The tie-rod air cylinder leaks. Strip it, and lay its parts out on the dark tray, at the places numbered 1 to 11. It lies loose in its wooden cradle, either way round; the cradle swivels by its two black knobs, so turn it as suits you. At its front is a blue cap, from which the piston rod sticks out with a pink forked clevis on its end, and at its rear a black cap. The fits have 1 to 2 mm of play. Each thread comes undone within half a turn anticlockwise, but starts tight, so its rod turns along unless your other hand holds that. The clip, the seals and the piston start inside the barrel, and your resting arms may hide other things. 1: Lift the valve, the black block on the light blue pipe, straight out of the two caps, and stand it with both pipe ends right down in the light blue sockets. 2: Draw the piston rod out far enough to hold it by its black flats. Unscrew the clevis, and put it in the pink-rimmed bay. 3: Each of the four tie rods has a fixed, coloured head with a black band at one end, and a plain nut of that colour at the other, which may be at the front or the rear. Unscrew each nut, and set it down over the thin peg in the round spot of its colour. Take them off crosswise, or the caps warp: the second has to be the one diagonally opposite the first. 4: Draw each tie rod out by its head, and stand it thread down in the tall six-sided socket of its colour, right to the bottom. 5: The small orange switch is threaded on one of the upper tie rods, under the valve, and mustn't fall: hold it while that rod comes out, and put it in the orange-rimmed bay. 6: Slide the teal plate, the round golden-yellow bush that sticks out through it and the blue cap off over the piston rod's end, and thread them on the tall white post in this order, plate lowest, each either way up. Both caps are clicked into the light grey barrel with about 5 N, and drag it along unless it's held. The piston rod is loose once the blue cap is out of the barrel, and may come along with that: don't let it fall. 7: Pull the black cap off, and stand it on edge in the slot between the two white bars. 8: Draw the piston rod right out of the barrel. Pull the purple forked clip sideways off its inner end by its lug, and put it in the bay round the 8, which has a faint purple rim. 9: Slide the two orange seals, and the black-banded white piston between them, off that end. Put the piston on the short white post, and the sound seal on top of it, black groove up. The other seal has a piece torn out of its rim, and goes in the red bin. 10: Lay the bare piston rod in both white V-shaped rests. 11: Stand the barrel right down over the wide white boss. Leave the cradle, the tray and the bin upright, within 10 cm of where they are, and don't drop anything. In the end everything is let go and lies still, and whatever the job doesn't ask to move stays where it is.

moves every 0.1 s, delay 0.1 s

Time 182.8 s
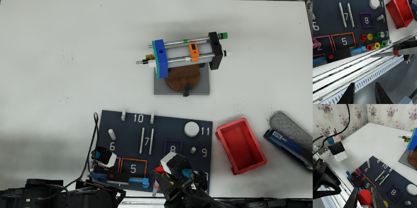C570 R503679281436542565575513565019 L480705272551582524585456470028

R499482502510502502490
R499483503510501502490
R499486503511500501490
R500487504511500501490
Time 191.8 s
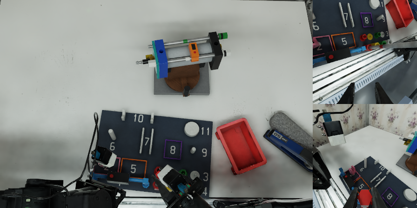C570 R503690280436535568573500568019 L480705272552582524585456470028

R500501499500500500509 L501500502508505499500
R504492495500500501505 L501500504514509499500
R507478490499500504500 L501500508520511499500
R510469488498500506500 L501501513524513500500
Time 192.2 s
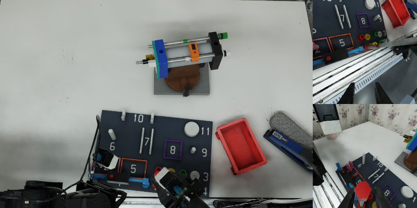C570 R504694279438539568572494569029 L481704271554580526582456462028

R513463490499502508500 L503500517526513500500
R511466500494505510500 L505498521527513500500
R509471509489506510500 L506497523528514500500
R503477522483507512500 L507495525528514500500
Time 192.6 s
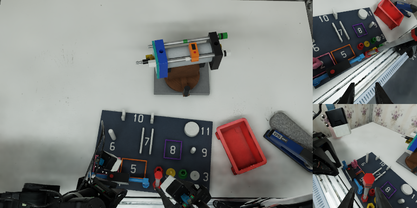C570 R506689275435539565570497571029 L482704274559573534575466443028

R496480527479506514500 L508494527528514500500
R490485530476505516500 L509492529529515500500
R482485527475503519500 L509491529529516499500
R479484528476503523500 L510490530529517499500
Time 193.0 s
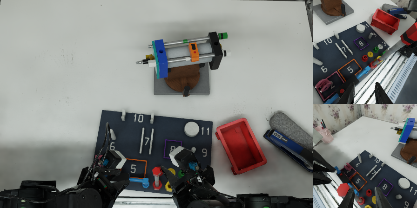C570 R510689287442547566579513559029 L483704282564563543567481428028

R477484529477503525500 L511489529528518499500
R479484530479503526500 L513487529528519499505
R482484532480504527500 L514486529528520499505
R486485532482505527500 L514485530529521499508
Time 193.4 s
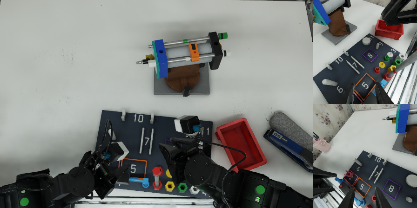C570 R509692300443555562582537544029 L484703293569553549558500418031

R490487533483506526500 L514484531529521498505
R495488534484507526500 L513483532529522498507
R499488536484507525500 L513485532530523498505
R496485524490504521500 L513486519523519498500
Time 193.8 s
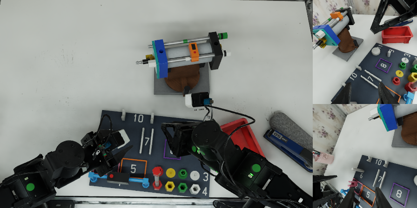C570 R511695313441556558578558523029 L485700306575541551548520414040

R499484523492503520505 L512484518524520497506
R502484525492504521505 L511484522525520497506
R504484525494504518500 L506485521522516496500
R508485527494505518500 L506487523522516497500
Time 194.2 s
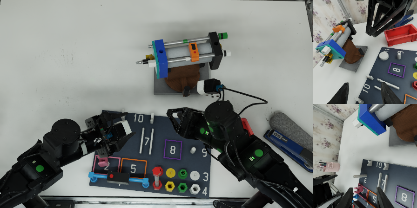C570 R516697321439556556571571506033 L487700316581534548536535414046

R508485527494504519500 L507485523524517497500
R509484526495503517500 L505484523523515496500
R513485529495504517500 L504482527524515496500
R514483529495503518500 L506475528526516495500
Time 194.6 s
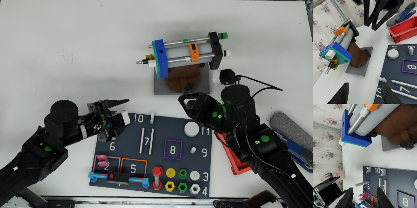C570 R522699330438555556561578490033 L487703325585529543527546415047

R514480528497503517500 L505475528526515495500
R518477531498503518500 L504480527525515496500
R518473532499502518500 L503483526525515496500
R518470533500502518500 L502485527524514497500
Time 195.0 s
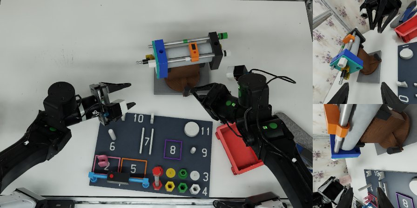C570 R531703337436555554549583474033 L488701336590520538520559422047

R522470534500502518500 L501487526524514497500
R523471533500501518500 L501488523524514497500
R525472533500500518500 L501490523524514498500
R527472532501500518500 L501493519523513498500
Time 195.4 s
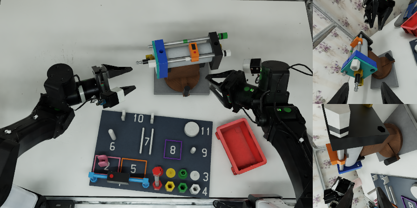C570 R542702346432550554534586462033 L489700347594511531514572432047

R525473528501499517500 L502494515521513498500
R522473523502498515500 L502496510519511498500
R518474520503497513500 L501497507516510499500
R510476513504497509500 L500497503512507499500
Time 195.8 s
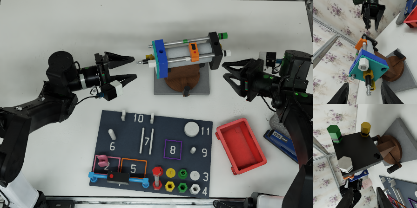C570 R552701354428543555519588456033 L490700354597505523510582443047

R508478510504497508500 L499497501510506499500
R508479509504497507500 L499499500509505500500
R510480511504497507500 L499501501507505500500
R511481511504498506500 L499502501506504500500
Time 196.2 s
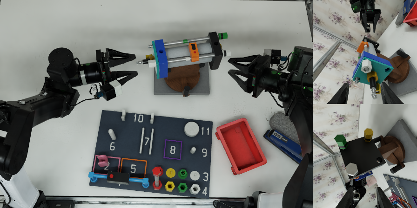C570 R555700356425538553513588455033 L491698355598502518508587450047

R509482509504498505500 L499502501506504500500
R507482508505497505500 L499503500505503500500
R507482509505497504500 L499502501505503500500
R507482509505498504500 L498502501505503500500
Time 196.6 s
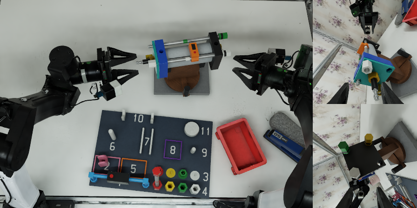C570 R559700357423536553508587452033 L491698355599501516507589454047

R505482508506498503500 L498503501504503500500
R503483506507498502500 L497503500502502500500
R502483506507498501500 L497503500
R502483506507498501500 L497503500
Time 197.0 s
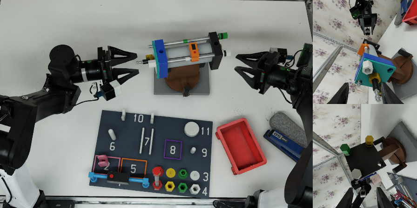C570 R560699358423535553506587451033 L491698355599500514506590456047

R502484506507498501500 L497503500
R502484506507498501500 L498503500
R501486505506498500500 L499502500
R500490504505498500500
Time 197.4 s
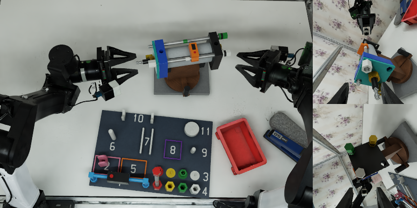C570 R560697359422533553506588454033 L491699355599500513506590457047

R500495502503499500500
hold
hold
hold
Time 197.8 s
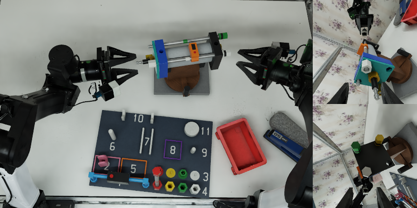C570 R560695359421531553506590456033 L491699355599500513506590457047

hold
R497503502499499500500
R493506505
R491507507498498501500
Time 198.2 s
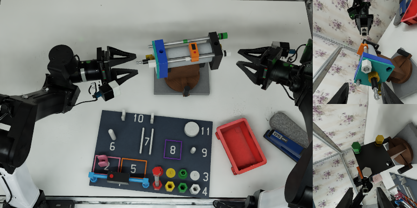C570 R560695360421531553506590457033 L491699355599500513506590457047

R491505508498497501500
R492502506 L507501500
R494498504 L514502500499499500500
R495497500 L519502501
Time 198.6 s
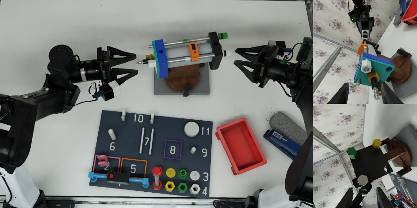C570 R559698362420531551506589455033 L491699355599500513506590457047

R495497500 L522501501498498500500
R495497500 L517500501
R495497500 L509500502498497500500
R493498501 L504501503498497500500
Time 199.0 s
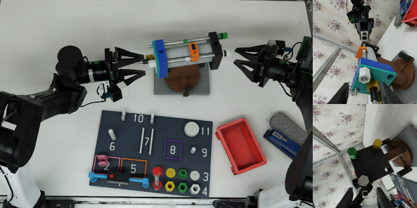C570 R559698362420531551507589456033 L496699355599500513506590457047

R492501502 L502501502
R492503503 L502501501
R493504505 L502501500
R494505506 L505501500
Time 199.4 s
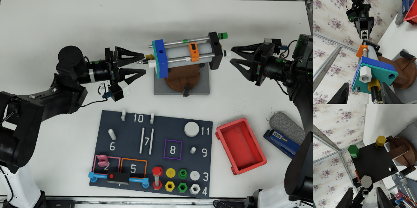C570 R556697363419531549507589456033 L496699356599500515507590457047

R495507506 L508501500
R495508506499503499500 L510501501
R495509506499503498500 L510501502
R495511506498503498500 L509501503
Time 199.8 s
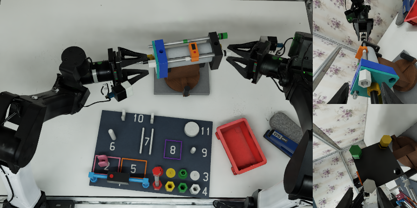C570 R553696364418529549506590457033 L499699355599500515507590457047

R495512506498503499500 L509500503
R497511505498503499500 L506500503
R500510503498503499500 L504500502
R502509502499503498500
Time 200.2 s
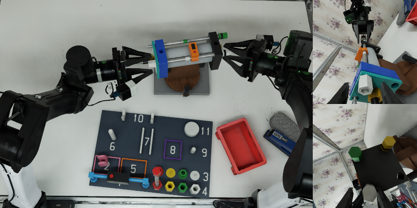C570 R551697365418530549506590456033 L501699356599500515507590457047

R502509501499503498500
R502509501499503498500
R502509501499503498500
R502508501498502499467 L501501500499501500460
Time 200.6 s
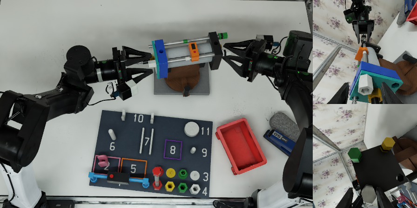C570 R552698366418530549507590456033 L501699356599500516507590456047

R501505501499502499467 L500500500500501500460
R501503500499501500482 L500500500500501500473
R501502500499501500482 L500500500500500500481
R501502500500501499482 L500500500500500500481
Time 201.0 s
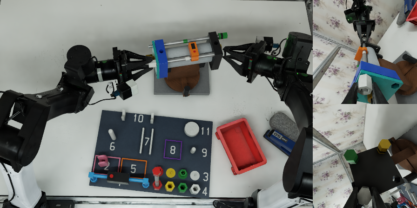C570 R552699366419531550506589455019 L501700356599500516507589456020

L500500500500500500481
hold
hold
hold
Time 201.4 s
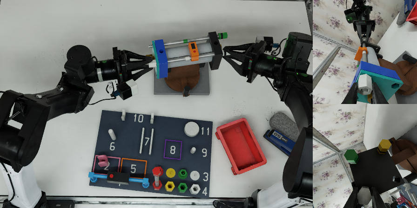C570 R552699366419530550506590456019 L501699356599500516507589456020

hold
R502501500503501500490 L500500500478500496490
R504501501507501501490 L500500500456500492490
R504501501510501502490 L500500500437500488490
R504500501511501502490 L500500500428500487490
R504500501512502502490 L500500501423500486490
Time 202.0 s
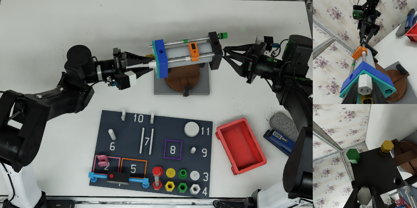C570 R552699366418525552505593463019 L501699356599501514511566425020

R504500502512502502490 L500500501421500485490
R504500502512502502490 L500500501420500485490
R504499502512501502490 L500499500420500485490
R504499503513501502490 L500499500420500485490
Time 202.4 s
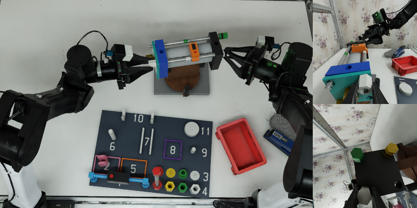C570 R552699365419517556503597475019 L501700356599501514514495401020

R504499503513501502490 L500499500419500485490
R504499503514501502490 L500499501419499485490
R504499503514501502490 L500499501420499485490
R504499503514501502490 L500500501420499485490
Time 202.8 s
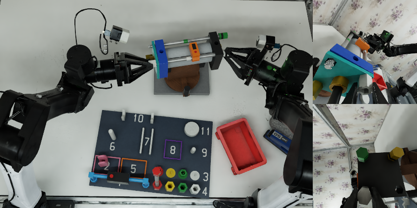C570 R553699365418510557501599486019 L501700356599501514511432427020

R504499502513501502490 L500500502420499486490
R504499503513501502490 L500500502420499486490
R504499503513502502490 L499500502419499486490
R504499503510502502490 L499500502441498490490
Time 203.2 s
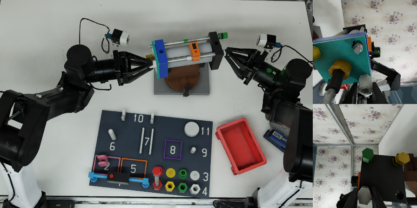C570 R553699366418499557500600501019 L501700356599500513500400505020

R504500502506502501490 L499501502463498494490
R503500502502502501490 L499501502481498497490
R503500502 L499501502490498499490
R503500502 L499501502495498500490
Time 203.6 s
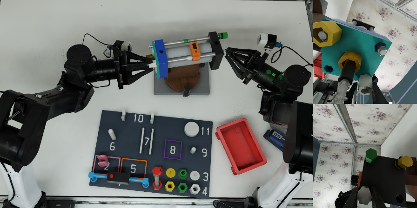C570 R553699366418495557499600508019 L501700356599500513495410543020

R503500502 L499501502498498500490
R503500502 L499501502
R503500502
R503500502
